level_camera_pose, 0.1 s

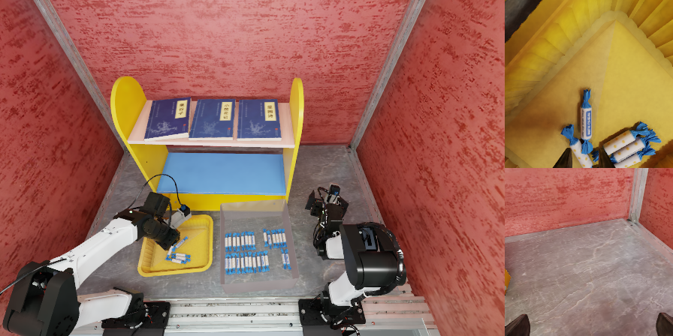R 275 772 494, 20 23 95, 98 5 -22, 93. L -284 815 344, 18 96 21, 77 -1 -64, 20. Camera 887, -1 77 63, 100 1 0
R569693373520523595598505478093 L429704336518596521577499436020

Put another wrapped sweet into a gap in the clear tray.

L429708336516597519577499436021
